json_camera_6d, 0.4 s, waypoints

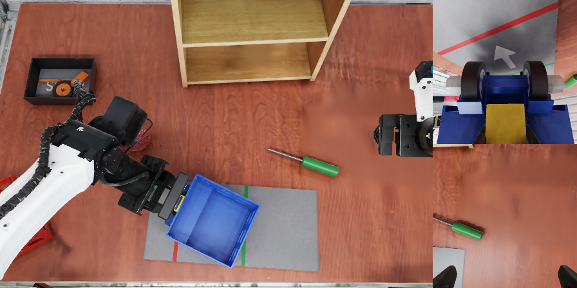R 330 -17 702, 0 -5 100, 100 -1 0, 93. L -77 108 745, 60 48 64, 44 -87 24, 30. Camera 855, 0 -37 -93
{"right": {"position": [0.330, -0.017, 0.702], "rotation": [-0.008, -0.998, -0.054, 1.000, -0.008, 0.004], "gripper": 0.093}, "left": {"position": [-0.077, 0.108, 0.745], "rotation": [-0.669, -0.138, 0.731, 0.437, -0.868, 0.237], "gripper": 0.030}}

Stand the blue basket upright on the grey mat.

{"right": {"position": [0.330, -0.017, 0.702], "rotation": [-0.008, -0.999, -0.053, 1.000, -0.008, 0.005], "gripper": 0.094}, "left": {"position": [-0.071, 0.106, 0.745], "rotation": [-0.656, 0.042, 0.754, 0.312, -0.894, 0.321], "gripper": 0.000}}
